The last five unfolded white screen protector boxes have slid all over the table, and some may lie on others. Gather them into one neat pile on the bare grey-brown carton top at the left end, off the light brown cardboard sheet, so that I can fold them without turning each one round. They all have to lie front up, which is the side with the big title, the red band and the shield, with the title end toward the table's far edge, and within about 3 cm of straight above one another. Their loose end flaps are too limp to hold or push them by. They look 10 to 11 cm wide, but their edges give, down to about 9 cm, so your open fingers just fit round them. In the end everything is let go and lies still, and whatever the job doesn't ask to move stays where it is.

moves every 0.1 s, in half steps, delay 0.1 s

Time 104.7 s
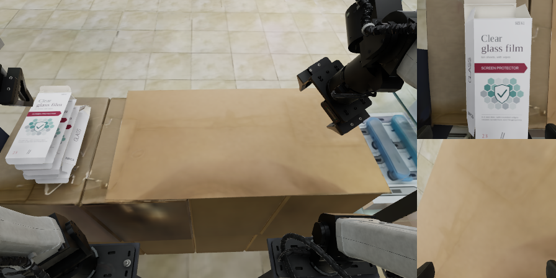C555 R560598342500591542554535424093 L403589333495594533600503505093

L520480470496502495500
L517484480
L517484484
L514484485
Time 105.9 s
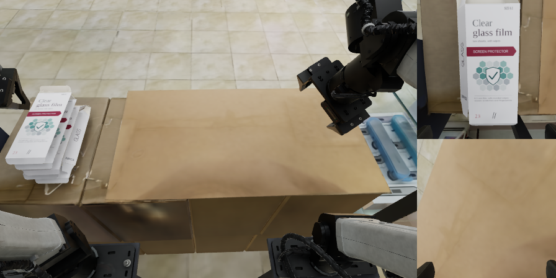C555 R560598342500591542554535424093 L405586328498595531600501504093

hold
hold
hold
hold
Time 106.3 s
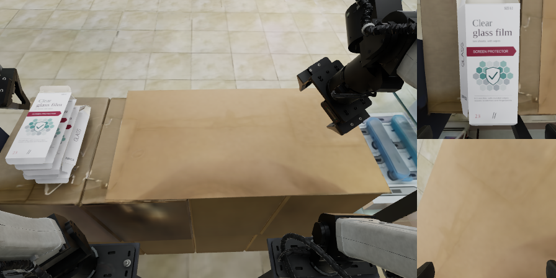C555 R560598342500591542554535424093 L405586328498595531600501504093

hold
hold
hold
hold
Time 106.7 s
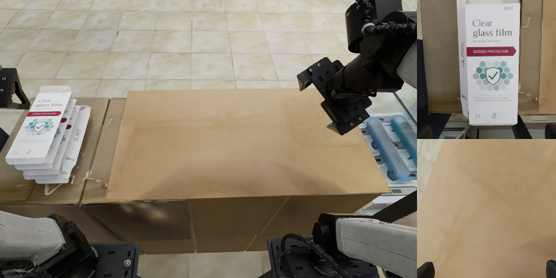C555 R560598342500591542554535424093 L405586328498595531600501504093

hold
hold
hold
hold
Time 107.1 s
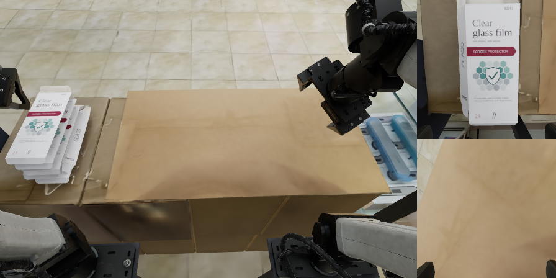C555 R560598342500591542554535424093 L405586328498595531600501504093

done
